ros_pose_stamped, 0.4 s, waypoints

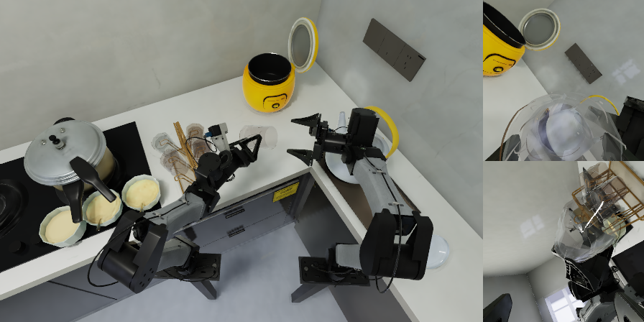R 307 -83 284, 25 96 -11, -51 3 -86, 91. L 320 36 248, 79 -61 6, -43 -48 76, 74. Camera -177 40 900, 54 3 -84, 4 -100 -1
right_pose: {position: {x: 0.3071, y: -0.0831, z: 0.2843}, orientation: {x: -0.689, y: 0.283, z: 0.090, w: 0.661}}
right_gripper: {position: 0.0909}
left_pose: {position: {x: 0.3203, y: 0.0355, z: 0.2479}, orientation: {x: 0.682, y: 0.073, z: 0.526, w: 0.503}}
left_gripper: {position: 0.0738}

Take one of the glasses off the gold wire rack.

right_pose: {position: {x: 0.3049, y: -0.0771, z: 0.2683}, orientation: {x: -0.682, y: 0.308, z: 0.130, w: 0.650}}
right_gripper: {position: 0.0912}
left_pose: {position: {x: 0.3186, y: 0.0275, z: 0.2539}, orientation: {x: 0.661, y: 0.106, z: 0.520, w: 0.530}}
left_gripper: {position: 0.0458}
